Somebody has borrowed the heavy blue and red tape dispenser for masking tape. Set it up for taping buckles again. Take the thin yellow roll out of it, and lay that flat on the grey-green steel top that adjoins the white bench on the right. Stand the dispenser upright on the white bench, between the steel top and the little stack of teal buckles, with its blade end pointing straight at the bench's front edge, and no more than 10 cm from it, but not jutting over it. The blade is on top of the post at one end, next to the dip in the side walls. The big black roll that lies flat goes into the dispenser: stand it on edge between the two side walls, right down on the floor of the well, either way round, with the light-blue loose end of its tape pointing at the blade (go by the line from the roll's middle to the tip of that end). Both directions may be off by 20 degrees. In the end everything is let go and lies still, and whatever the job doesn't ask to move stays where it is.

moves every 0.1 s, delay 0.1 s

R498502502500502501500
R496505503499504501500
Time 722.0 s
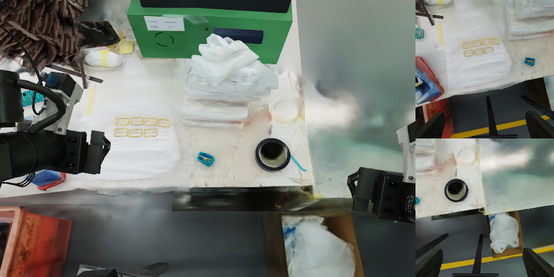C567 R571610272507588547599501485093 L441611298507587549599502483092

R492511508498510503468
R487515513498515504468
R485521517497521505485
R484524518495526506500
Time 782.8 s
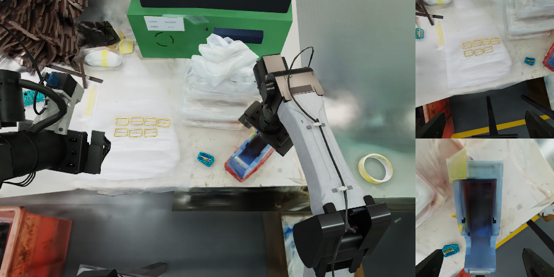C567 R532651315506600506572500430092 L441611298507587549599502483091

R495500504
R498499504501501497500
R498499504501501498500
R498499504
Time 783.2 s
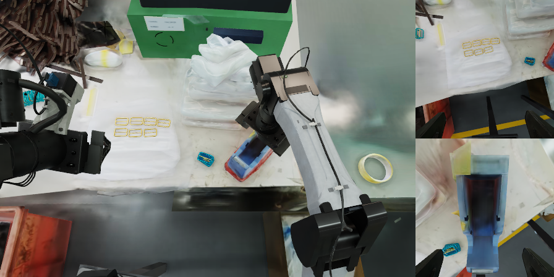C567 R530651315506600506572500430092 L441611298507587549599502483091

R498499504501501498500
R499500503
hold
hold
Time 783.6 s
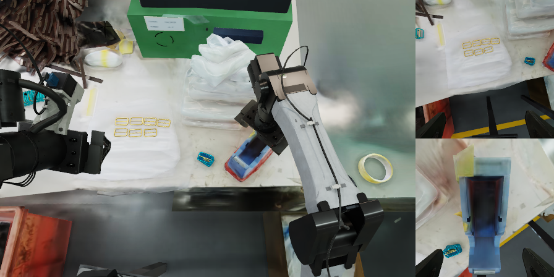C567 R530651316507600507571499430092 L441611298507587549599502483091

hold
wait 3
R500505500
R501510500
R503522499499499499500
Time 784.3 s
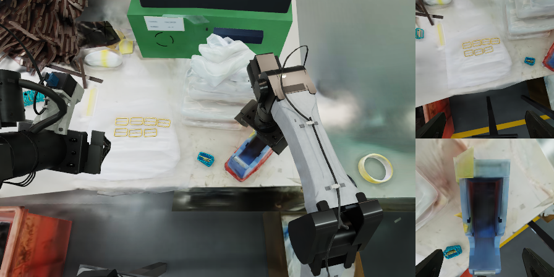C567 R530651317508599507571499430092 L441611298507587549599502483091

R504533498
R506536496
R507533495
R507529496
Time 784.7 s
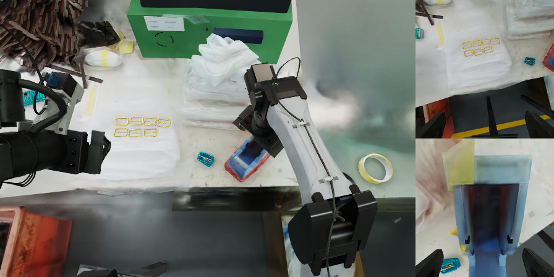C567 R530662318508599507571499430092 L441611298507587549599502483091

R507526496
R507520496
R506517494
R506512494
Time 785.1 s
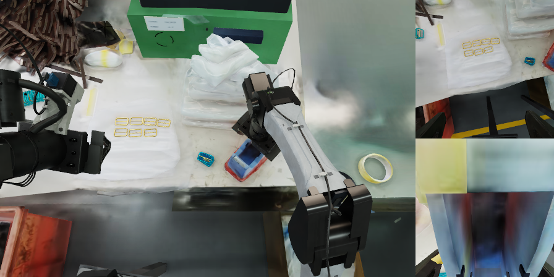C567 R530669318508599508571499430092 L441611298507587549599502483091

R506508495
R506506495499498500460
R506505496499498500460
R505505496499499501460
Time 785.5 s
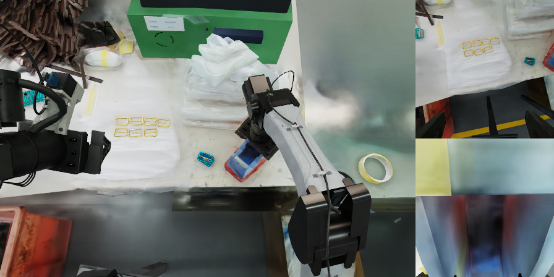C567 R531670317510599506571497430069 L441611298507587549599502483091

R502504498500499502460
R502504498500499502460
R502504498500499502460
R502496498
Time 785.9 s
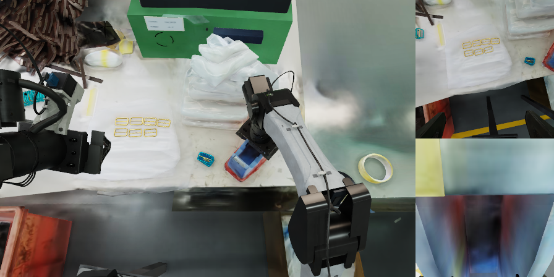C567 R531670317510599506571497430067 L441611298507587549599502483091

R502488498
R501473500502499502490
R500458504505499503490
R500451506507498504490
R499445508510499504490
R499446512513499505490
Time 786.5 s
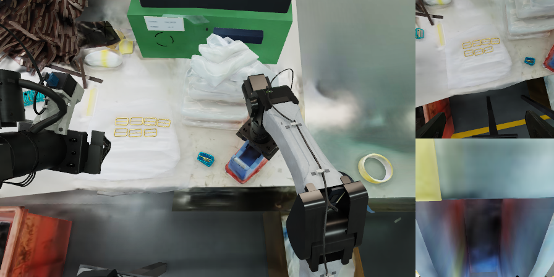C567 R531669315511599500572492431067 L441611298507587549599502483091

R498448517515499505490
R499448518516499504490
R499448518516499504490
R499448518516499504490
R499448518516499504490
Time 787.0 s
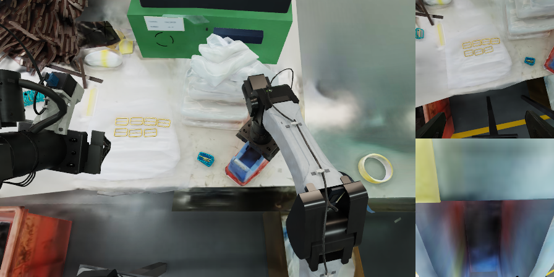C567 R531669315510599499572492431067 L441611298507587549599502483091

R500451516515500504490
R502456512513500503490
R503462507511500502490
R503465504510500502490
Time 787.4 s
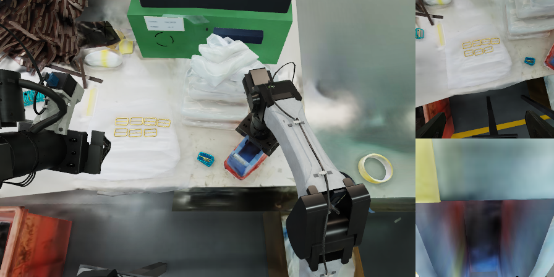C567 R530665318508600504573496431067 L441611298507587549599502483091

R502466503509501502490
R501469502508501501490
R500477502506500501490
R500487501504500500490
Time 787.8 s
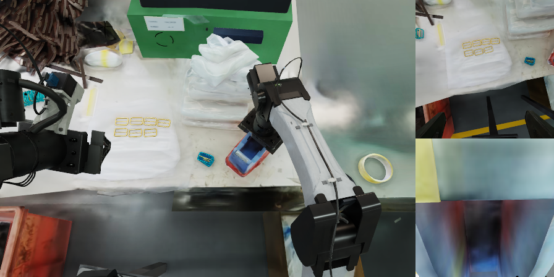C567 R531659318507599509572501431067 L441611298507587549599502483091

R500497502
R500503502
R500504502
R500504502
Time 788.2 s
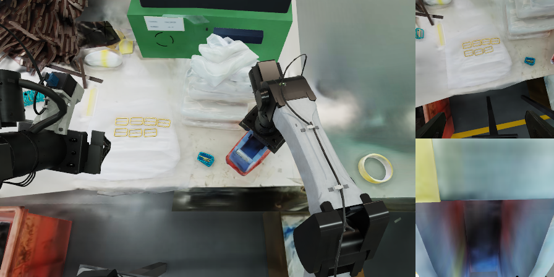C567 R531656317507599511572503431067 L441611298507587549599502483091

R502505502499498499490
R504506503499497499490
R509507505499492499490
R514509507499487499490
R520512509498482499490
R524515509497478499490
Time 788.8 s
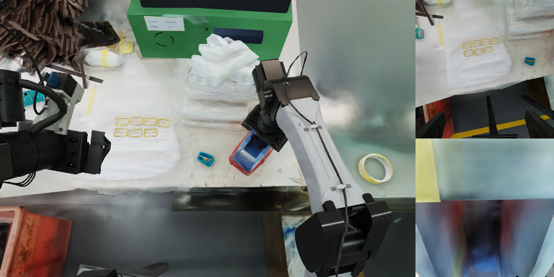C567 R534656319507599513577503437067 L441611298507587549599502483091

R524517507496475499490
R522520508495473499490
R519522508494472500490
R516524509494471501490
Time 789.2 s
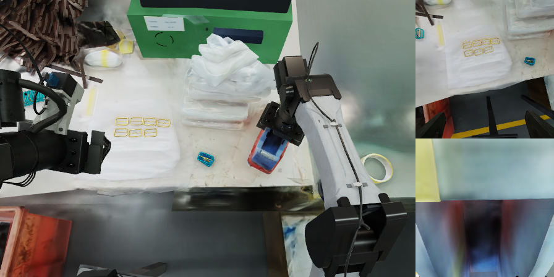C567 R544656320507599514589501454067 L441611298507587549599502483091

R515526511494471501490
R516529510492471501490
R514534509492473501490
R512537507492475502490
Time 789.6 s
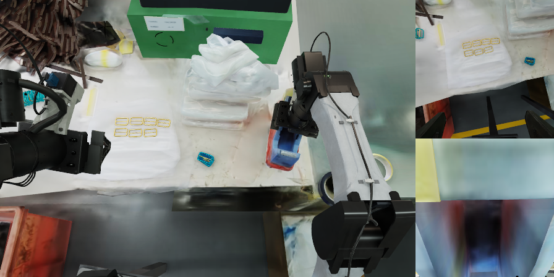C567 R552656323505599515598499478067 L441611298507587549599502483091

R506541505492480503490
R501543505493485504490
R496541505494489504490
R493540502494493505490
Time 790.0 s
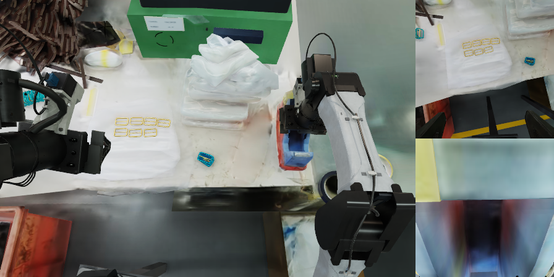C567 R558660324505599514600496495067 L441611298507587549599502483091

R492541497493496505490
R492544493491497505490
R493547491490498505490
R493546488489498505490
